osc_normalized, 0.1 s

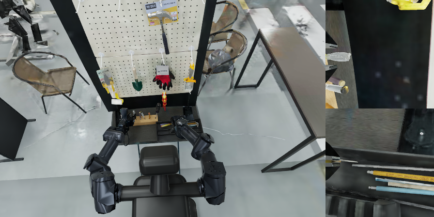R 599 -121 55, 34 12 -93, -92 -13 -36, 4. L 650 198 136, 82 -25 -51, -24 -97 10, 27. Camera -159 -25 1448, 55 -1 -84, -6 -100 -3

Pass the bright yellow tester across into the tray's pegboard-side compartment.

[0.000, 0.000, 0.000, 0.000, 0.000, 0.000, 1.00, 0.000, 0.000, 0.000, 0.000, 0.000, 0.000, 0.47]
